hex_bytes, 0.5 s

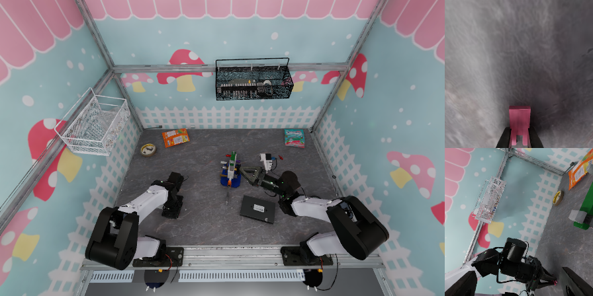R 87 659 408, -90 -8 44, 10 93 36, 78. L -216 863 304, -1 100 0, 18 0 98, 15. Camera 876, 0 78 63, 100 0 0

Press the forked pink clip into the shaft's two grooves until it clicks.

81A720AB869175275E5507CC82E6847C47B8873FFF
